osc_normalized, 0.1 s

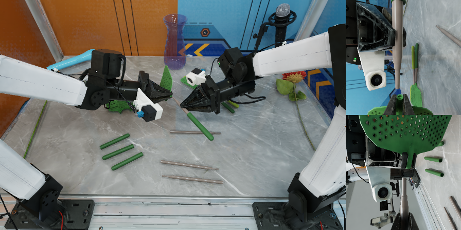R 239 -31 155, -30 93 -22, 11 -20 -97, 9. L 290 20 151, 22 -93 -30, -19 26 -95, 7. Camera -157 -1 541, 68 1 -73, 1 -100 0

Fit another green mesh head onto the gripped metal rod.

[0.000, 0.000, 0.000, 0.000, 0.000, 0.000, 1.00, -0.007, -0.004, 0.002, -0.003, -0.003, -0.004, 0.95]
